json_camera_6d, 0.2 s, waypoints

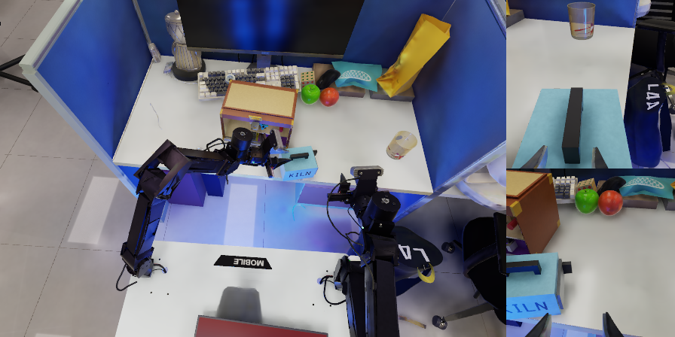R 281 24 805, -8 -67 74, 100 -4 7, 31. L 116 -45 942, 95 0 31, 16 86 -49, 31. Camera 908, 2 -48 -88
{"right": {"position": [0.281, 0.024, 0.805], "rotation": [0.013, -0.746, -0.666, 0.997, -0.043, 0.067], "gripper": 0.031}, "left": {"position": [0.116, -0.045, 0.942], "rotation": [0.266, -0.511, -0.817, 0.162, 0.859, -0.485], "gripper": 0.031}}

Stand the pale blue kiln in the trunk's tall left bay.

{"right": {"position": [0.282, 0.024, 0.803], "rotation": [0.013, -0.741, -0.671, 0.997, -0.040, 0.064], "gripper": 0.032}, "left": {"position": [0.126, -0.046, 0.943], "rotation": [0.269, -0.507, -0.819, 0.159, 0.862, -0.481], "gripper": 0.031}}
